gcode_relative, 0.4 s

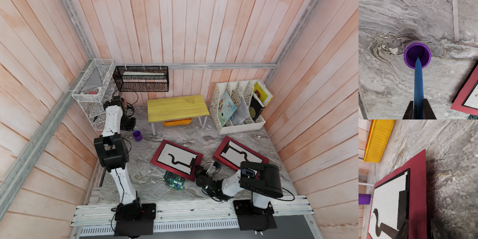R 218 -38 22, 85 26 -47, -26 -57 -78, 25. L 420 366 151, 13 -11 -99, -4 -99 10, 11. Camera -104 103 896, 62 -4 -78, -4 -100 2

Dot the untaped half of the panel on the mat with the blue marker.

T1 G91 G1 X0.0 Y0.0 Z0.0 A0.0 B0.0 C0.0 S25.7
T2 G91 G1 X6.9 Y-2.0 Z-36.3 A-0.1 B0.1 C0.1 S3.5
